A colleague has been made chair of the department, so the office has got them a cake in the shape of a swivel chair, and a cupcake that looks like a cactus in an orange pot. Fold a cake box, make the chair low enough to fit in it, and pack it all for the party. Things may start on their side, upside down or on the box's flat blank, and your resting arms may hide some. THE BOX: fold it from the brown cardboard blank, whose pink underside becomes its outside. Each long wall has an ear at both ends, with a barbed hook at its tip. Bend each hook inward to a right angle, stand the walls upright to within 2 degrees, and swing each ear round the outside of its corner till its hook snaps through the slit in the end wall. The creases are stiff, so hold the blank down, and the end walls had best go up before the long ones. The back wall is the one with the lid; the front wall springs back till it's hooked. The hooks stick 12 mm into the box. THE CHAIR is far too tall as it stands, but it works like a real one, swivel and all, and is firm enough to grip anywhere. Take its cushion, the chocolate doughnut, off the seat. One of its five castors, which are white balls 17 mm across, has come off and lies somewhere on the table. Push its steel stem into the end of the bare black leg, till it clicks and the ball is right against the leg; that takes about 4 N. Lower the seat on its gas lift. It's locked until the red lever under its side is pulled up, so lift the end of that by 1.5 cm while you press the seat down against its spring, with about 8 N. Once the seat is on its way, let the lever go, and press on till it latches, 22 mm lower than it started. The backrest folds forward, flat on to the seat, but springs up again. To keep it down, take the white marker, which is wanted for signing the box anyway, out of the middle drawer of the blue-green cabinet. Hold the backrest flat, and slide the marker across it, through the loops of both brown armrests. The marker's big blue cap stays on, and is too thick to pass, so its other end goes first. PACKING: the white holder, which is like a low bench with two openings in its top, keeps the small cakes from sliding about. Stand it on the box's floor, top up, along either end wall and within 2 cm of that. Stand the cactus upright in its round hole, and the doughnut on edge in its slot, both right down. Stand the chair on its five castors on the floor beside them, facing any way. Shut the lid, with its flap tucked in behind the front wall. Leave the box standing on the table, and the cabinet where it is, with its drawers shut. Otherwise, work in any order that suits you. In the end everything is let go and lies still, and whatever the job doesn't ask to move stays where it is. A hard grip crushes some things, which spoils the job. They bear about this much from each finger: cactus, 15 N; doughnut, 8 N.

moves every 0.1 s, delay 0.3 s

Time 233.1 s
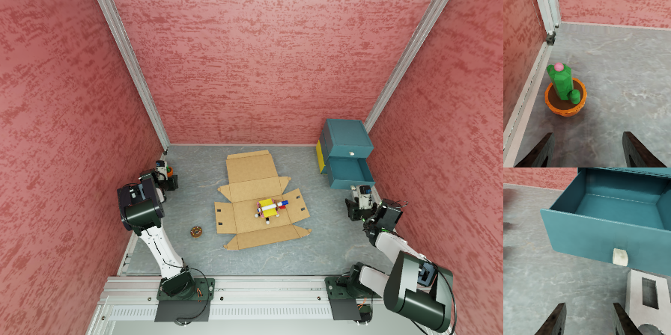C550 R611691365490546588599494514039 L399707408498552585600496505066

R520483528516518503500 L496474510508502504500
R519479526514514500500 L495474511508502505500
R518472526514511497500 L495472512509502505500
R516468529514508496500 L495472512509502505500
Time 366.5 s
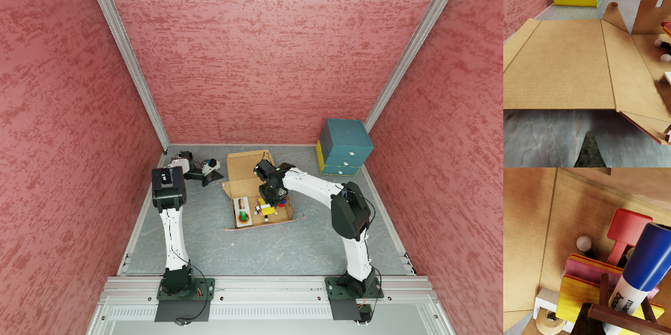C550 R520700366488598513548517414000 L467707406589543517518502402000

R514538486490500491500 L510503496498502493500
R514538486490500491500 L510507496497502493500
R514538486490500491500 L510507495497502493500
R514538486490500491500 L510503495498502494500
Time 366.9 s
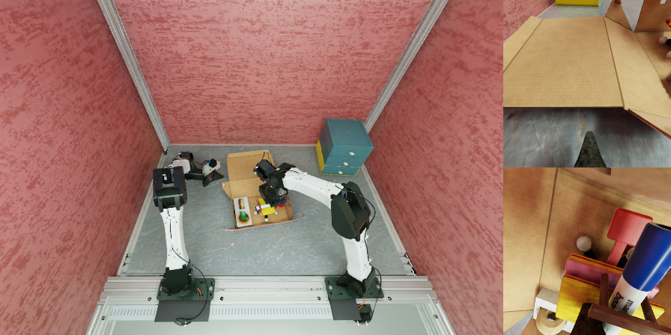C550 R520700366488598513548517414000 L467708408589542518518503402000

R514538486490500491500 L510499495498502494500
R514538486490500491500 L510498495498502494500
R514538486490500491500 L510498494497502494500
R514538486490500491500 L509498494497502494500
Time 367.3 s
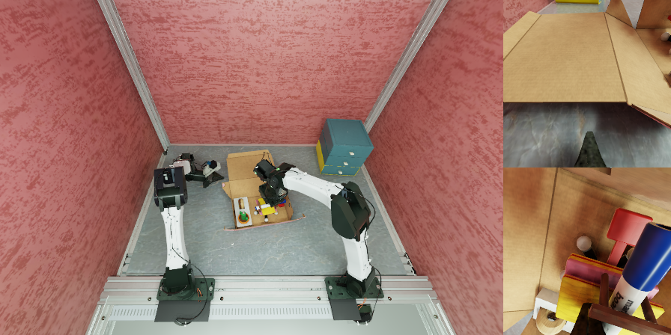C550 R520700366488598513548517414000 L467711408589542517518503402000

R514538486490500491500 L509498495497501494500
R514538486490500491500 L509498494497501494500
R514538486490500491500 L509498494497502494500
R514538486490500491500 L509498493497502494500
R514538486490500491500 L510498493497502494500
R514538486490500491500 L510498493497502494500
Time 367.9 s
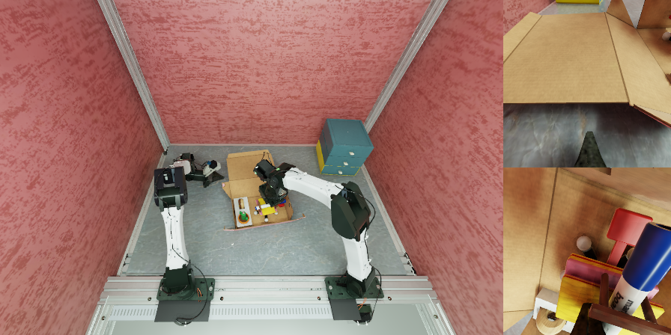C550 R520700366488598513548517414000 L467711408589542518518504402000

R514538486490500491500 L510498493496502494500
R514538486490500491500 L509498493497502494500
R514538486490500491500 L509498493497502494500
R514538486490500491500 L509498493496502494500
R514538486490500491500 L509498493496502494500
R514538486490500491500 L509498493497502494500
R514538486490500491500 L509498493497502494500
R514538486490500491500 L509498494497502494500
R514538486490500491500 L509498494497502494500
R514538486490500491500 L509498494497502494500
R514538486490500491500 L509498494497502494500
R514538486490500491500 L509498494497502494500
R514538486490500491500 L508498494497501494500
R514538486490500491500 L506498495498501496500
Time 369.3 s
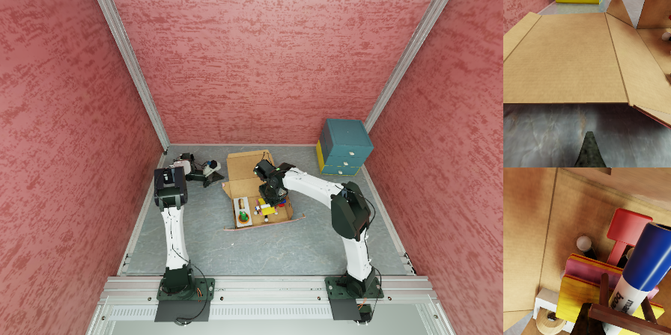C550 R520700366488598513548517414000 L467711408589541517518503402000

R514538486490500491500 L503499497
R514538486490500491500 L501500497
R514538486490500491500 L501501497
R514538486490500491500 L501501497
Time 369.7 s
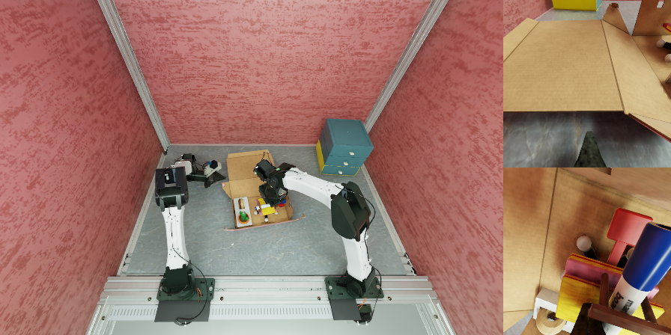C550 R520700366488598513548517414000 L469710407591538516517501401000

R514538486490500491500 L507504498
R514538486490500491500 L513507498
R514538486490500491500 L519508499
R514538486490500491500 L522507501
R514538486490500491500 L522503505
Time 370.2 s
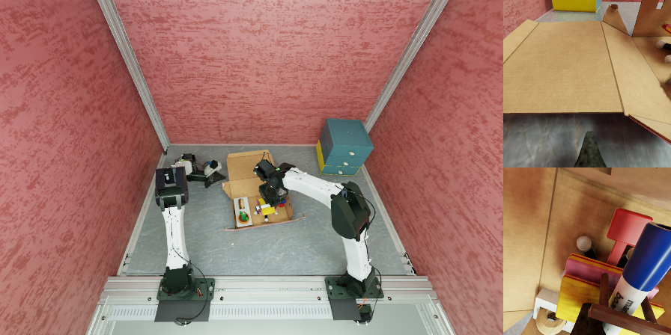C550 R520700366488598513548517414000 L470710407591537516516501401000

R514538486490500491500 L521499507
R514538486490500491500 L513488504501499498500
R514538486490500491500 L505477502501499497500
R514538486490500491500 L501466498502499497500
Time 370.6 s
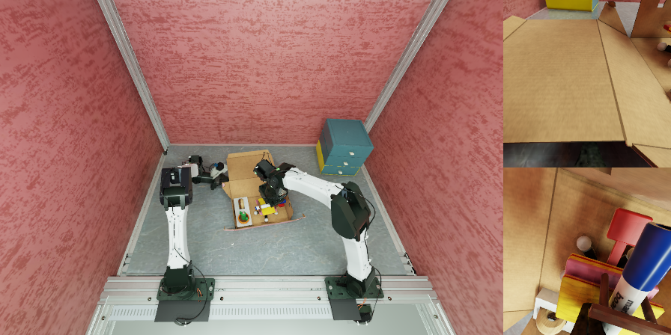C550 R520700366488598513548517414000 L478713406592537513515499401000

R514538486490500491500 L502458494502500497500
R514538486490500491500 L503450490503501497500
R514538486490500491500 L505445488503501497500
R514538485490500491500 L506443484504501497500
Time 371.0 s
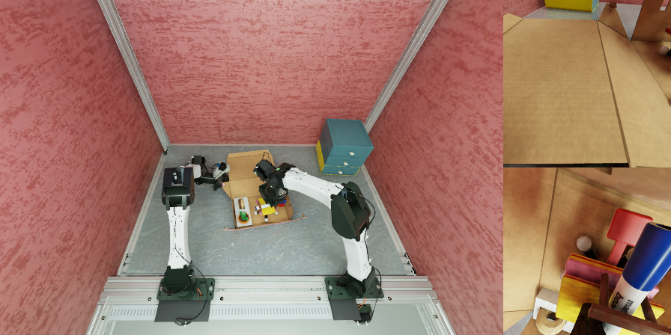C550 R520700366488598513548517414000 L480714405592536513515496401000

R514538485489500491500 L507444481504501497500
R513538485489500492500 L508447479503501497500
R513538485489500492500 L509449477503501497500
R513538484489500492500 L511453474502502497500
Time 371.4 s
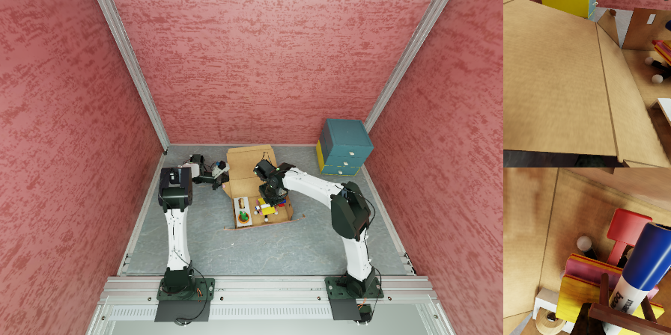C550 R520700366489598514548517414000 L480707401592537512515493401000

R513538484489500492500 L512455472502502496500
R513538484489500492500 L513458470501502496500
R513538484489500492500 L515460468501503496500
R513538485489500492500 L516464469501503496500
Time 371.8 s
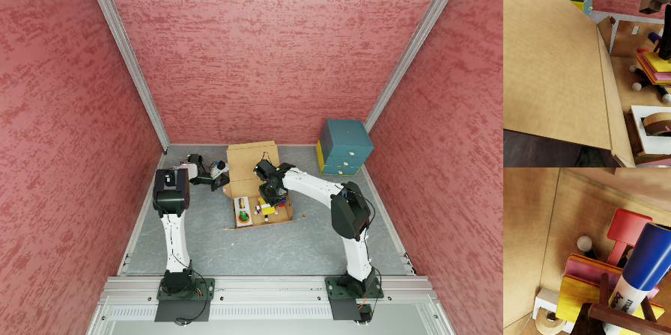C550 R520700367489598514548517414000 L480701396592538512516492402000

R513538484489500492500 L517466471502504495500
R513538484489500492500 L517468473502504494500
R513538485489500492500 L517470480502504494500
R513538485489500492500 L517471482502504494500
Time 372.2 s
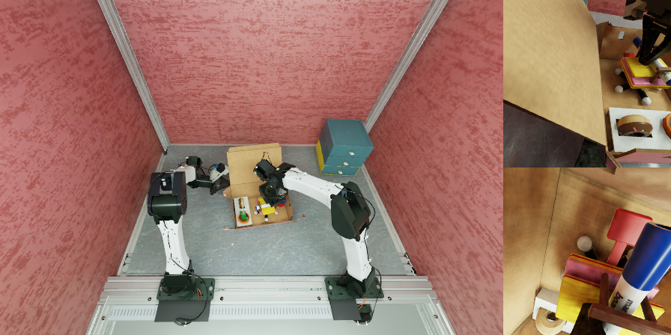C550 R520700367489598514548517414000 L480697387591539512517489402000

R513538485489500492500 L517471482503504494500
R513538485489500492500 L517471480503504494500
R513538485489500492500 L517471480503505494500
R512538485489500492500 L517471481503505494500
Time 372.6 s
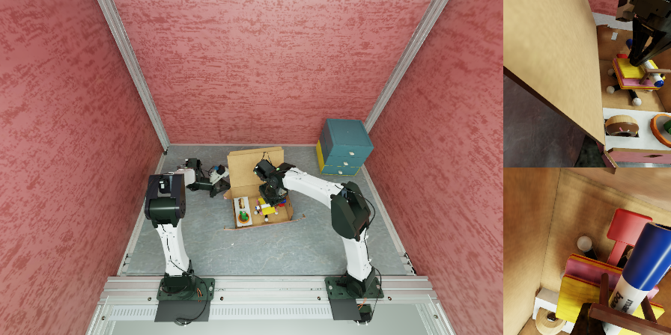C550 R521700367489598514548517414000 L481696383591540512518488402000

R512538486490500493500 L517472480502505493500
R511538486490500493500 L517472481502505493500
R511538487490501493500 L517473483502505493500
R510538487490501493500 L517473486502505493500
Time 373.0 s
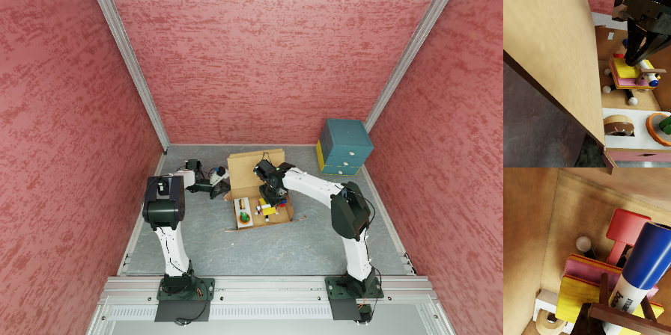C550 R521700366490599513549516414000 L481695381591540512518488402000

R510538487490501493500 L516473486502505493500
R510538488491501493500 L516473486502505493500
R509538488491501494500 L517473486502505493500
R509538488491501494500 L517473486502505493500
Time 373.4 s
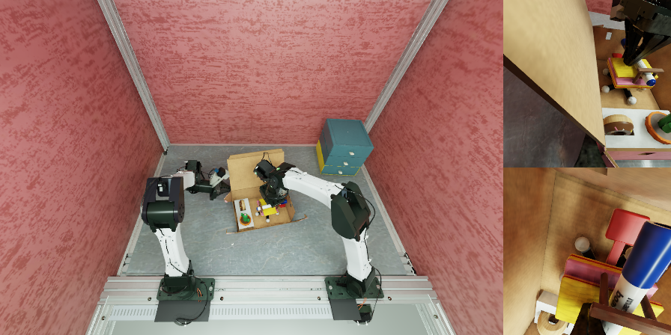C550 R522700366491599512549515414000 L481695380591540512518488402000

R510538488491501493500 L516473486503505493500
R510539487490501493500 L516473486503505493500
R510538487490501493500 L512480491502504495500
R510538488491501493500 L507486496501502496500
R510538488491501494500 L503493500500501498500
R509538488491501494500 L500498504500500499500
R510538488490501493500 L499499504
R510538488491501493500 L494501503502500503500
R510538488491501493500 L489502500504499507500
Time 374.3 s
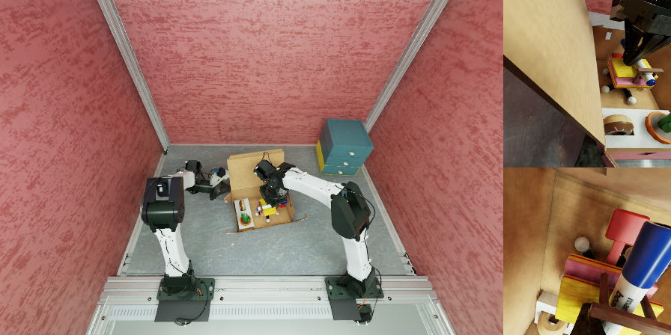C550 R522700365491599512549515414000 L481695380591540512518488402000

R509538488491501494500 L486501500506499509500
R510538488491501494500 L484502500506499510500
R510538488490501493500 L484501501507498510500
R510538488490501493500 L485500500507498511500
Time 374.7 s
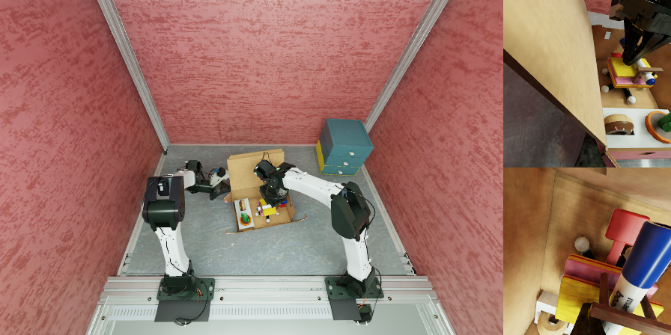C550 R522700365491599512549515414000 L481695380591541511517488402000

R510538488491501493500 L487500498507499511500
R509538488491501494500 L487500496507499511500
R509538489491501494500 L488499496506499509500
R510538488491501494500 L490498497505498507500
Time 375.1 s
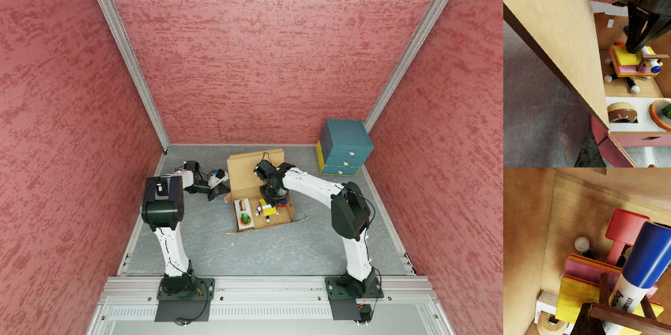C550 R522700365491599512549515414000 L478697380588546512518492402000

R510538488491501493500 L492497498504498505500
R510539488490501493500 L493496499504498505500
R510538488490501493500 L493495501504498504500
R510538488491501494500 L493494501505498504500
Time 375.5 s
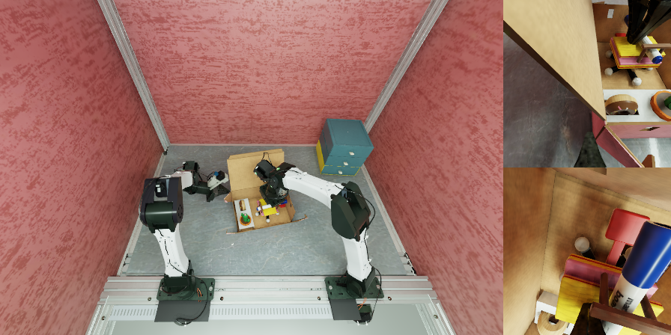C550 R522700365491599512549515414000 L477699379586549513518495402000

R509538488491501494500 L493494501505498504500
R509538488491501494500 L493494501504498504500
R510539488490501493500 L493493502504499504500
R510539488490501493500 L493493502504499504500
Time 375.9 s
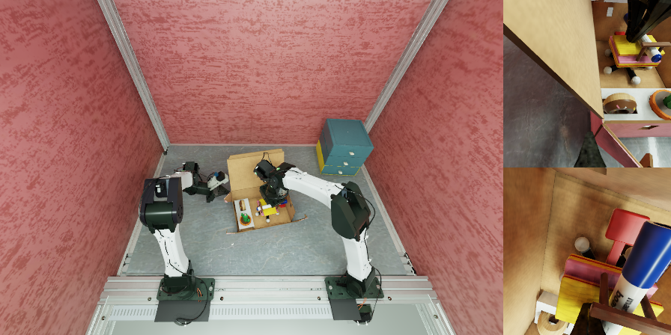C550 R522700365491599512549515414000 L477699378586550513518495402000

R510538488491501493500 L493493502504498504500
R509538488491501494500 L493493503504498504500
R509538488491501494500 L493493503504498504500
R510538488491501493500 L494493503504498504500
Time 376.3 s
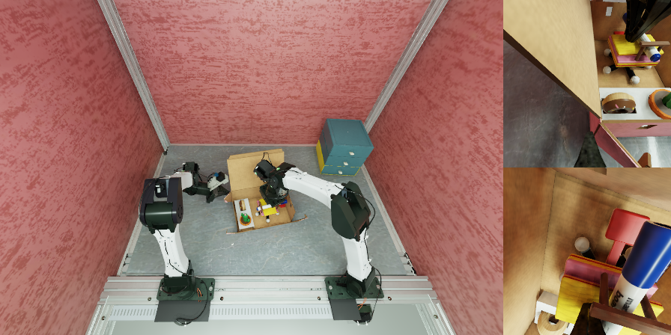C550 R522700365491599512549515414000 L477699378586550513517495402000

R510539488490501493500 L494493503504498504500
R510538488490501493500 L493493503504498504500
R510538488491501494500 L493493503504498504500
R509538488491501494500 L493493503504498504500
R509538488491501494500 L494493503504498504500
R510538488491501493500 L494493503504498504500
R510538488491501493500 L495493502504498503500
R510539488491501493500 L495495502503499503500
R510539488490501493500 L495496502503499502500
R510539488490501493500 L495497501502499502500
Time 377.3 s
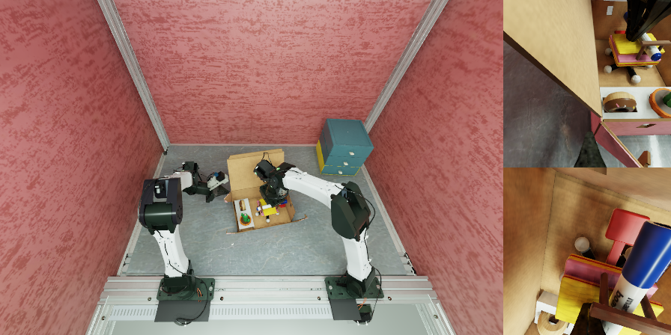C550 R522700365491599512549515414000 L476698378585551513518496402000

R510538488491501493500 L496497501502499502500
R509538488491501494500 L496496501502499502500
R509538488491501494500 L497496501502499502500
R510538488491501493500 L499497492502499502500
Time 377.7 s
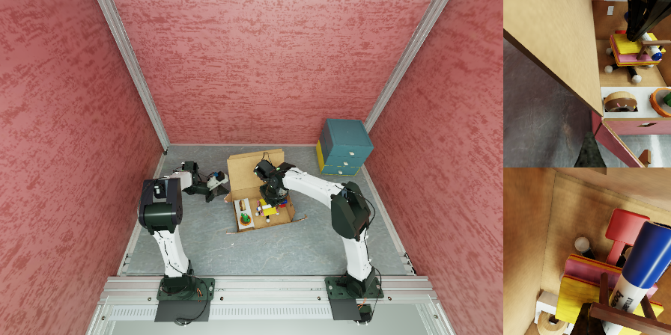C550 R522700365491599512549515414000 L476698378585551514518497402000

R510538488491501493500 L500497484502499502500
R510538488490501493500 L502497478502499502500
R510538488490501493500 L502496479503499503500
R510538488491501494500 L504496480502499502500
R509538488491501494500 L506498477
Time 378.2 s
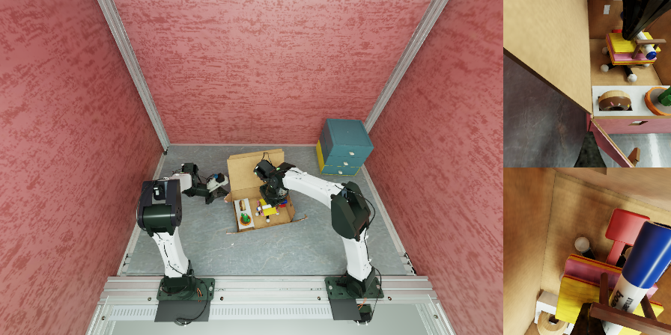C550 R522700365491599512549515414000 L476698375585551514518497402000

R509538488491501494500 L507499482
R510539488491501493500 L507499488
R510539488491501493500 L506498493
R510538488491501493500 L506498494
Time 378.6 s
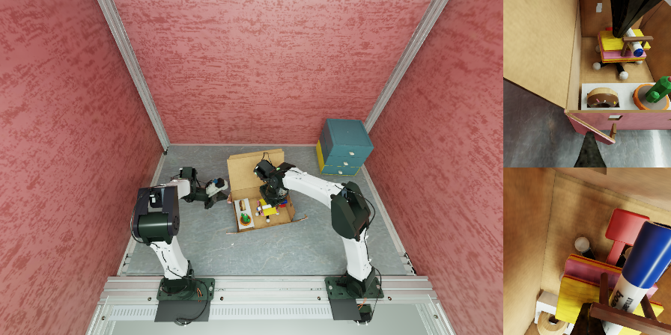C550 R522700365491599512549515414000 L476698370584552517520500402000

R510538488491501493500 L507498494
R510538488491501493500 L508498494
R510538488491501493500 L508498494
R510538488490501493500 L508497494
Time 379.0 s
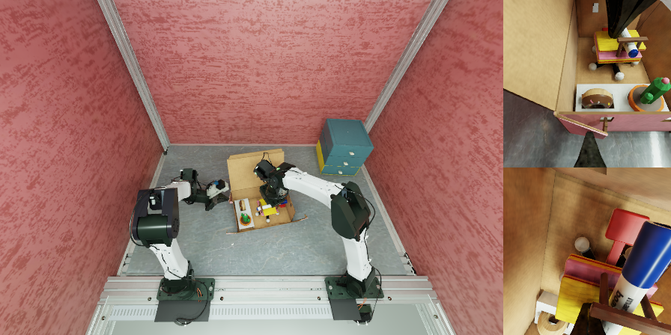C550 R522700365491599512549515414000 L477698369584552517520500402000

R510538488491501493500 L510495495501501499500
R510538488491501494500 L512493495502502498500
R509538488491501494500 L513492495502503497500
R510539488491501493500 L518489495503504495500
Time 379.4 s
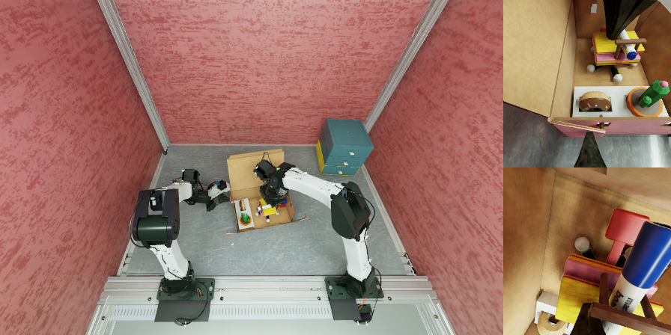C550 R522700365491599512549515414000 L478698368584552516519499402000

R510539488491501493500 L523486494503506494500
R510538488491501493500 L522486494503506494500
R510538488490501494500 L516487495502504494500
R509538487490501494500 L515487494502504494500
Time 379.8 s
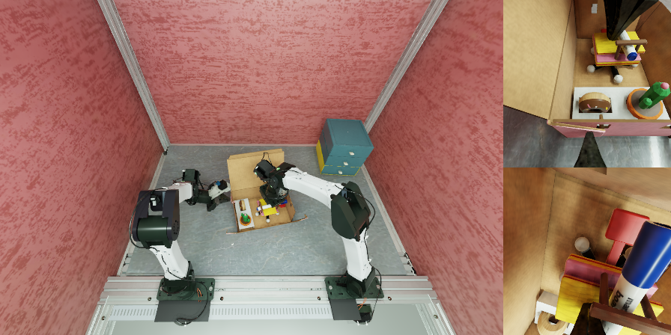C550 R522700365491599512549515414000 L479698368583553517520499402000

R509538487490501494500 L515487494502504494500
R509539487490501494500 L515487494503505494500
R509538487490501494500 L515487494503505494500
R509538487490501494500 L515487494503505494500
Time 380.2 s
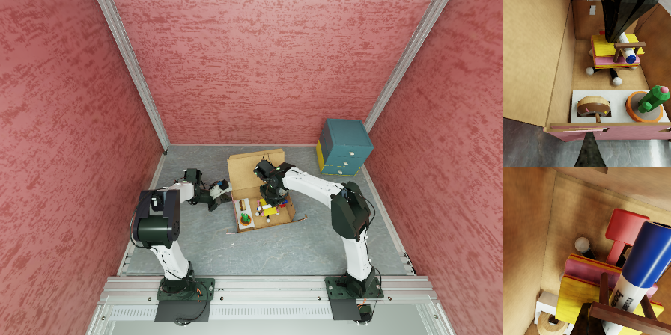C550 R522700366491599512549515414000 L480698368584552516519499402000

R509538487490501494500 L515487494503505494500
R509538487490501494500 L518486493503505493500
R509538487490501494500 L520485492503506492500
R509538487490501494500 L522484491504507492500
R509538487490501494500 L521484490504507492500
R508538487490500494500 L520484490503507492500
R508538487490500494500 L519485490503506492500
R508538487490500494500 L519485490502506492500
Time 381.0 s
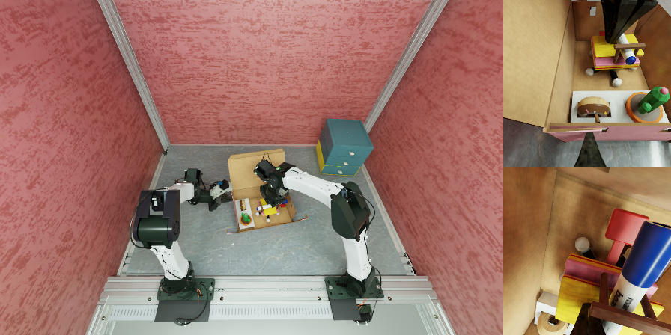C550 R522700366492599512549515414000 L481698368584552516519500402000

R508538487490500494500 L519485490502506492500
R508538487490500494500 L519485490502506492500
R508538487490500494500 L519485490502506492500
R507538487490500495500 L519485490502507492500
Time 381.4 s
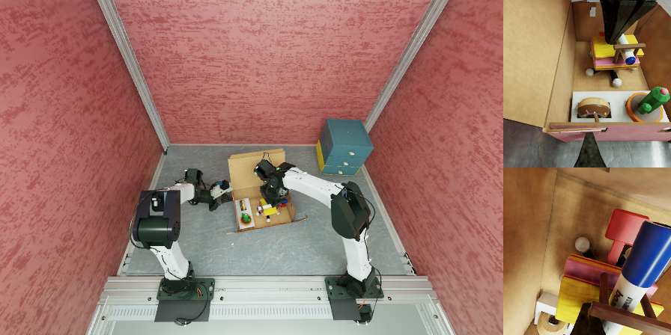C550 R522700366492599512549515414000 L481697368584552516519500402000

R507538487490500495500 L504489491501504495500
R507538486490500495500 L489493492500502498500
R508538486490500495500 L490493493500502498500
R508538486490500495500 L481494493500500500500
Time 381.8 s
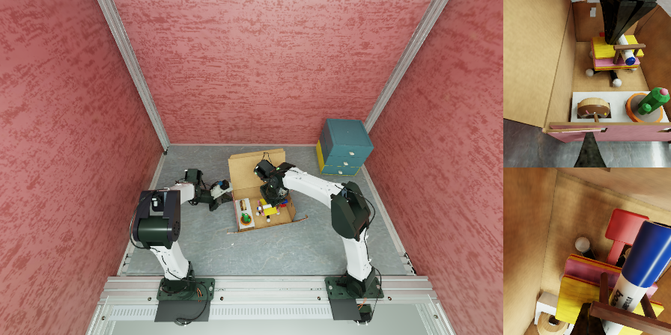C550 R522700366492599512549515414000 L481697368584552516519500402000

R508539486490500494500 L474497492500498502500
R508539486490500494500 L479491479
R508538486490500495500 L487484467
R508538486490500495500 L497478456
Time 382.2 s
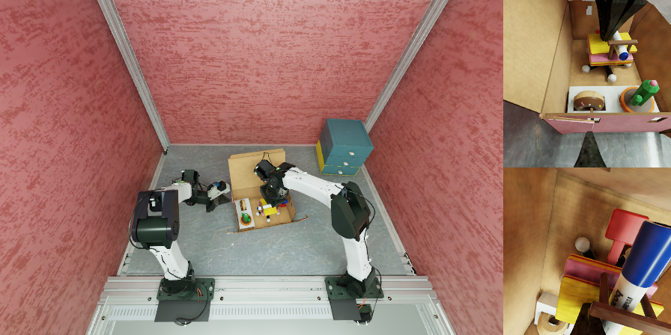C550 R522700366492599512549515414000 L477697366584552515518498402000

R507538486490500495500 L500484463
R508538486490500494500 L500487464
R508538486490500495500 L499489461
R508538486490500495500 L499486454
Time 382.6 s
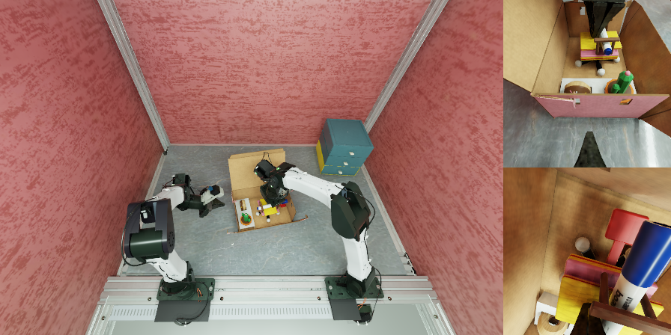C550 R522700366492599512549515414000 L473693359583552517520500402000

R507538486490500495500 L499487464
R508538486490500494500 L502491463
R508539486490500494500 L505495458497501499500
R508538486490500495500 L507496450497500499500
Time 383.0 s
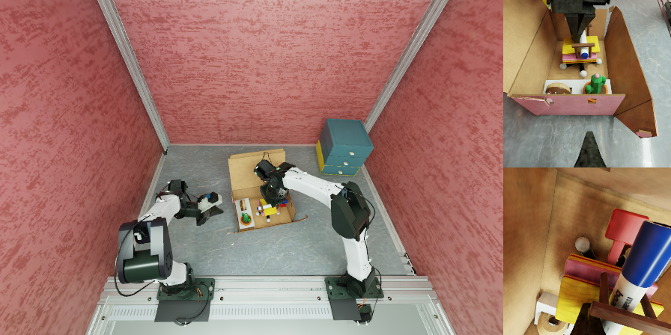C550 R522700366492599512549515414000 L472688347583553518520502402000

R508538486490500495500 L506495463
R508538486490500495500 L508498464497500499500
R508538486490500495500 L510502462496500499500
R508538486490500494500 L513504454495500499500
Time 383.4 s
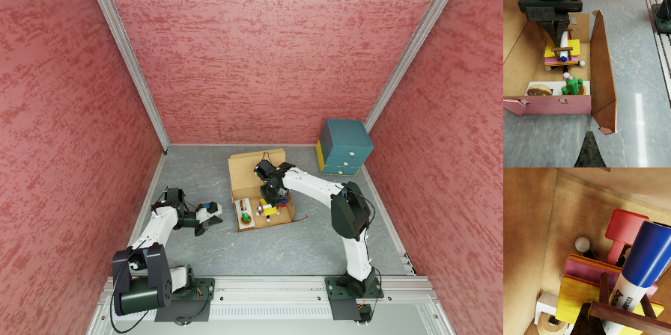C550 R522700366492599512549515414000 L474685336583553518519503402000

R508538486490500494500 L511503463495500499500
R508538486490500495500 L514510471494499499500
R508538486490500495500 L517518476493498499500
R508538486490500495500 L513518483494498499500
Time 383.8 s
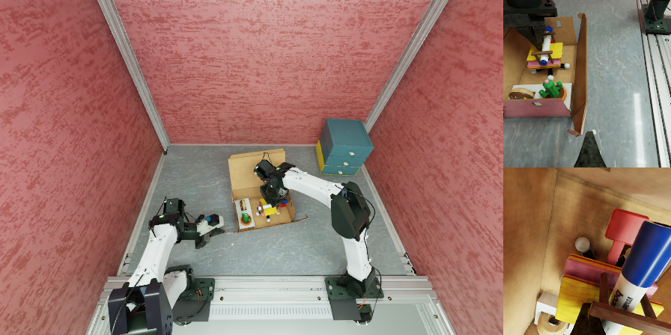C550 R522700366492599512549515414000 L477684325583552518518505402000

R508538486490500494500 L508517503497496500500
R508539486490500494500 L505516519499495501500
R508538486490500495500 L506520521499496502500
R508538486490500495500 L506518520501496502500
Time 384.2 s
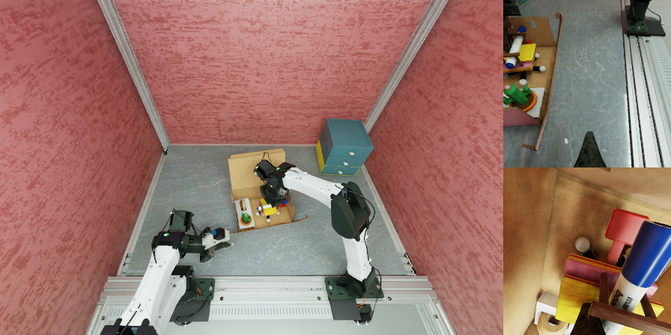C550 R522700366492599512549515414000 L482687315585551513515501401000

R508538486490500494500 L504513520503496501500
R508538486490500495500 L503510517504496501500
R508538486490500495500 L502509515504497501500
R508538486490500495500 L502509513503498501500
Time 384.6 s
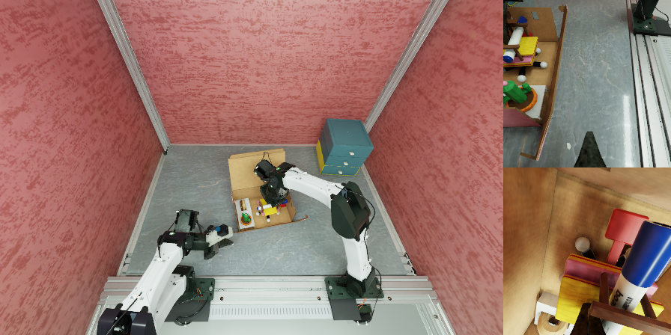C550 R522700366492599512549515414000 L484692318585552512516497401000

R508539486490500494500 L502509512503498501500
R508539486490500494500 L502510511502498502500
R508538486490500495500 L502509509503498502500
R508538486490500495500 L500507508503498502500
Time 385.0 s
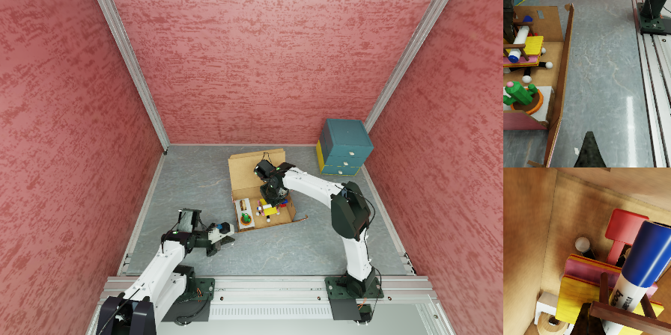C550 R522700366492599512549515414000 L485694322585551514517498402000

R508538486490500494500 L499505506502498501500
R508538486490500494500 L499504505502498501500
R508538486490500495500 L499504504
R508538486490500495500 L499504503
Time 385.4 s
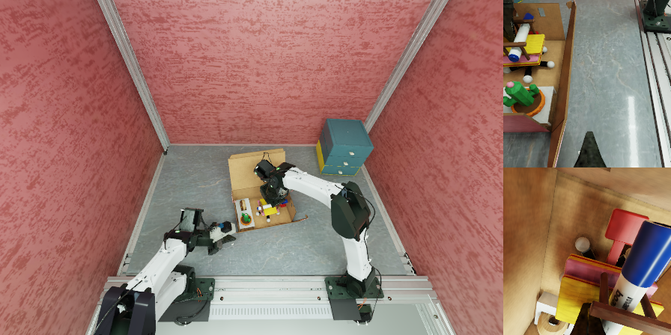C550 R522700366492599512549515414000 L486696324584552514517499402000

R508538486490500495500 L499504503
R507538486490500494500 L499504502
R508538486490500494500 L498504502
R508538486490500495500 L498504502
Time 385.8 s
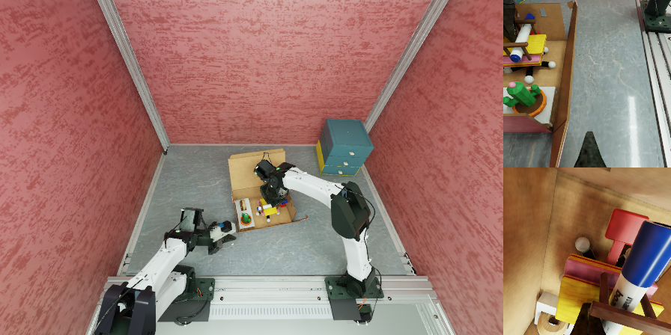C550 R522700366492599512549515414000 L486696324584551515518499402000

R508538487490500495500 L499505502
R508538486490500495500 L499505502
R508539486490500494500 L498504502
R508538486490500494500 L498504502
R508538486490500495500 L498504502
R508538486490500495500 L499504502
R508538486490500495500 L499504502
R508538486490500494500 L498504502
R507538486490500494500 L498504502
R508538486490500495500 L498504502
R508538487490500495500 L498504502
R508538486490500494500 L499504502
R508538486490500495500 L499504502
R508538486490500495500 L499503502
R508538486490500495500 L499502502
R508538486490500494500 L499502501
R508538486490500495500 L499502501
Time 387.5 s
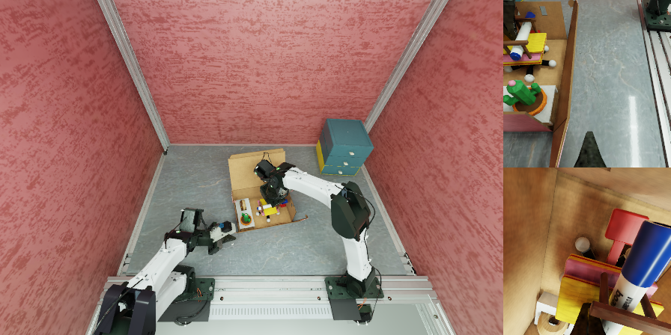C550 R522700366492599512549515414000 L486696324584552515518500402000

R507538486490500495500 L498502510
R508538486490500494500 L496502520
R508538486490500494500 L495500528
R508538486490500495500 L495494534504499500500
R508538486490500495500 L497491534507501499500
R508538486490500494500 L498490534508501499500
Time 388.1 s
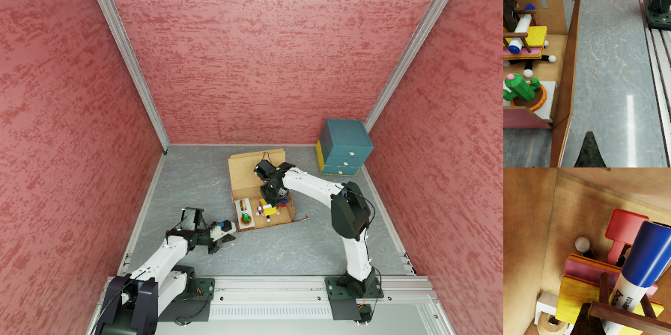C550 R522700366492599512549515414000 L485699326583554514519495402000

R508538486490500494500 L497491534507501499500
R508538486490500495500 L497491533507501499500
R508538486490500495500 L497491531507501499500
R508538486490500495500 L498491530507501498500
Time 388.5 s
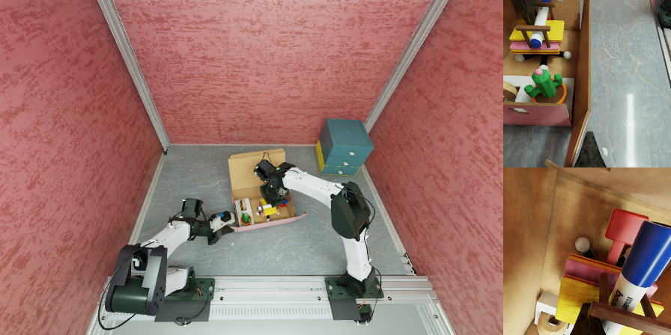C550 R522700366492599512549515414000 L484700334583555513520493402000

R508538486490500494500 L499491526507501498500
R508538486490500494500 L500490523507501498500
R508538486490500494500 L502489518507501498500
R508538486490500494500 L503489515507501498500
